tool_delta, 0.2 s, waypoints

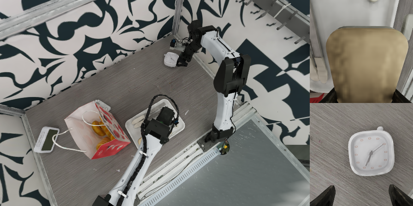R 158 668 513, -36 93 13, 35 0 93, 88. L 9 663 46, 0 100 1, 56 1 -83, 64. Camera 750, 0 95 32, 100 0 0

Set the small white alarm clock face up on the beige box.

R500508505503502497501 L507490501499498500494
